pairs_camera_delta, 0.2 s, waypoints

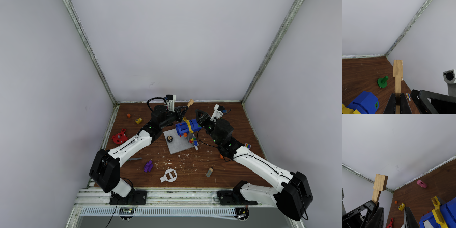R 156 -8 756, -36 -67 65, 59 37 72, 28. L 83 -31 763, 79 -44 42, 51 9 -86, 7. Camera 910, -2 -64 -77

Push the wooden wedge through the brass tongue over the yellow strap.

R: position x=+1 y=-22 z=-44 rotation rx=+17.0 ry=-1.8 rz=-13.4 grip=-1 | L: position x=-15 y=-19 z=-39 rotation rx=-18.5 ry=+12.8 rz=-4.7 grip=-7
